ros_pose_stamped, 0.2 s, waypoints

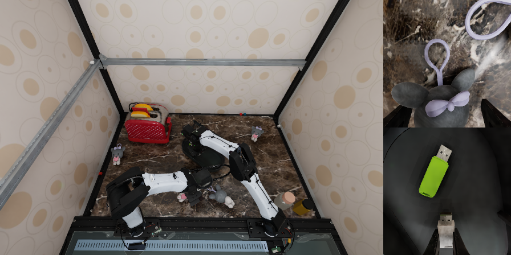R 402 17 29, 25 -7 -97, 49 -85 19, 16. L 161 56 29, 20 -7 -98, -87 -48 -14, 88. Camera -139 71 893, 65 -1 -76, 0 -100 2
right_pose: {position: {x: 0.4021, y: 0.0175, z: 0.0290}, orientation: {x: 0.955, y: 0.266, z: 0.112, w: 0.069}}
right_gripper: {position: 0.0164}
left_pose: {position: {x: 0.1613, y: 0.0562, z: 0.0291}, orientation: {x: -0.854, y: 0.510, z: -0.105, w: 0.022}}
left_gripper: {position: 0.0880}

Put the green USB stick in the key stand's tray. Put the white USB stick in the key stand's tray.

right_pose: {position: {x: 0.4001, y: 0.0141, z: 0.0091}, orientation: {x: 0.956, y: 0.265, z: 0.100, w: 0.079}}
right_gripper: {position: 0.0013}
left_pose: {position: {x: 0.1616, y: 0.0630, z: 0.0202}, orientation: {x: -0.855, y: 0.508, z: -0.095, w: 0.031}}
left_gripper: {position: 0.0885}
